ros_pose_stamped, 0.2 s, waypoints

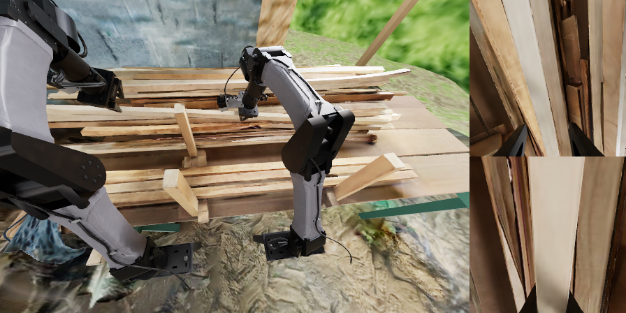R 477 -90 157, 23 15 -96, 97 -1 23, 20. L 464 338 246, 40 10 -91, 91 -16 38, 46. Camera 53 8 551, 50 -10 -86, -10 -99 5
right_pose: {position: {x: 0.4771, y: -0.0903, z: 0.1570}, orientation: {x: 0.699, y: 0.702, z: 0.136, w: 0.027}}
right_gripper: {position: 0.0204}
left_pose: {position: {x: 0.4640, y: 0.3377, z: 0.2457}, orientation: {x: 0.740, y: 0.640, z: 0.187, w: 0.094}}
left_gripper: {position: 0.0459}

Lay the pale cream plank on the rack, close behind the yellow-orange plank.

right_pose: {position: {x: 0.4805, y: -0.0888, z: 0.1827}, orientation: {x: 0.695, y: 0.700, z: 0.157, w: 0.040}}
right_gripper: {position: 0.0000}
left_pose: {position: {x: 0.4230, y: 0.3447, z: 0.2572}, orientation: {x: 0.760, y: 0.603, z: 0.241, w: 0.032}}
left_gripper: {position: 0.0461}
